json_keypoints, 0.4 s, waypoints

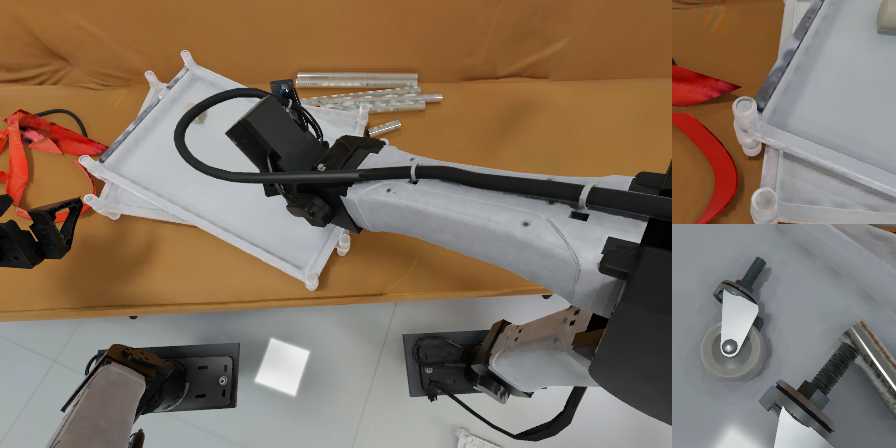R 333 50 120, 68 18 -71, 21 -98 -5, 37. L 240 384 166, 83 -10 -54, -11 -99 1, 92. Camera 43 3 567, 36 -5 -93, -5 -100 4
{"right": {"points": [251.9, 28.1, 205.9, 326.9, 78.1, 121.7, 339.0, 22.3, 118.8]}, "left": {"points": [140.3, 395.5, 231.4, 234.0, 328.2, 166.5, 246.5, 439.1, 165.6]}}

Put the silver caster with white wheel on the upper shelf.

{"right": {"points": [241.3, 85.0, 216.0, 317.2, 138.4, 139.2, 325.6, 120.3, 137.5]}, "left": {"points": [140.5, 395.9, 232.4, 233.0, 328.1, 166.4, 246.4, 439.1, 165.7]}}
